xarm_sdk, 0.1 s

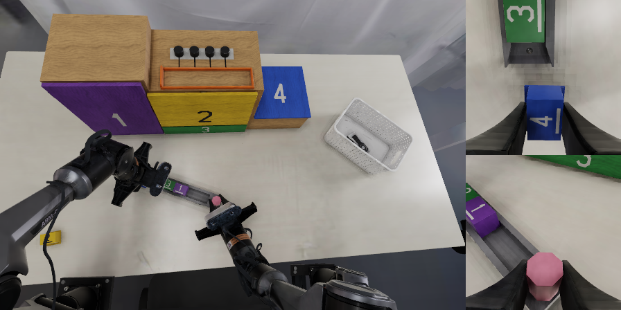R 221 -25 40, 76 32 -57, 40 -92 1, 24. L 291 180 47, 1 3 -100, -92 39 0, 26. Camera 150 -6 707, 29 -10 -95, -5 -99 9
right.set_servo_cartesian([221.3, -25.0, 39.6, 179.3, -55.3, 23.9])
right.set_gripper_position(202)
left.set_servo_cartesian([291.3, 180.4, 46.7, 179.9, 1.8, -113.2])
left.set_gripper_position(219)

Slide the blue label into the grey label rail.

right.set_servo_cartesian([220.2, -25.5, 37.5, 178.7, -54.4, 24.5])
right.set_gripper_position(0)
left.set_servo_cartesian([303.0, 176.5, 33.0, 180.3, 0.8, -111.7])
left.set_gripper_position(0)
